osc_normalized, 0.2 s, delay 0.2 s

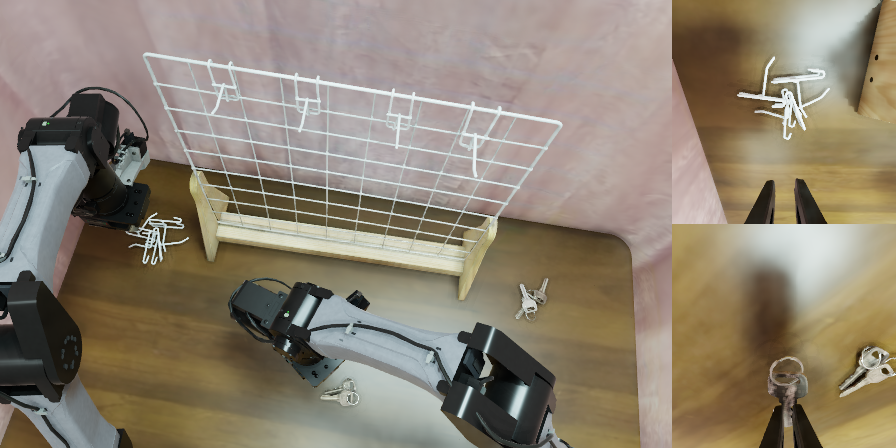R 173 34 47, -1 -1 -100, -73 -68 1, 8. L 373 323 129, -1 1 -100, -17 -98 0, 16. Camera 16 2 947, 40 -1 -92, -1 -100 1

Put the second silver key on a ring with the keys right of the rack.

[-0.139, -0.324, 0.001, 0.000, -0.005, 0.004, 0.90, 0.000, 0.000, -0.003, -0.001, 0.004, -0.002, 0.63]
